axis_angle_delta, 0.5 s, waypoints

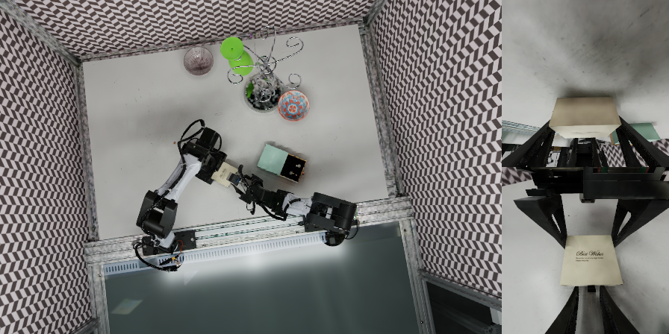R 191 25 30, 50 63 -59, 79 -62 1, 28. L 242 87 36, -19 -25 -95, 80 -60 0, 79. Camera 82 -18 1495, 10 -1 -99, -14 -99 0

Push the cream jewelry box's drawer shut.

right position: 0.5 0.3 -0.4; rotation: 0.15 0.62 0.77 1.2; gripper: 2.9
left position: 0.0 0.0 0.0; rotation: 0.26 -0.11 0.96 0.8; gripper: 7.4
